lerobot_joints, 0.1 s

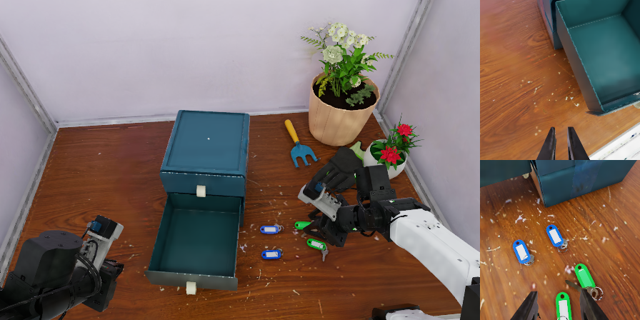R joints 3 66 35 -29 -37 -45, 254 -196 96, 36 61 -70, 84 -54 -3, 36. L joints -33 29 43 -62 -3 -4, 152 221 169, 58 -32 -75, -47 -88 1, 13. Camera -115 4 776, 65 -6 -76, -9 -100 0
{"right_j1.pos": 3.5, "right_j2.pos": 66.3, "right_j3.pos": 35.3, "right_j4.pos": -29.3, "right_j5.pos": -37.5, "right_j6.pos": -44.7, "right_grip.pos": 40, "left_j1.pos": -32.9, "left_j2.pos": 28.9, "left_j3.pos": 43.1, "left_j4.pos": -62.2, "left_j5.pos": -3.0, "left_j6.pos": -4.0, "left_grip.pos": 14}

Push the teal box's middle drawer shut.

{"right_j1.pos": 12.0, "right_j2.pos": 65.1, "right_j3.pos": 44.3, "right_j4.pos": -38.4, "right_j5.pos": -28.2, "right_j6.pos": -31.0, "right_grip.pos": 41, "left_j1.pos": -58.8, "left_j2.pos": 28.0, "left_j3.pos": 39.7, "left_j4.pos": -62.9, "left_j5.pos": -19.0, "left_j6.pos": -23.8, "left_grip.pos": 13}
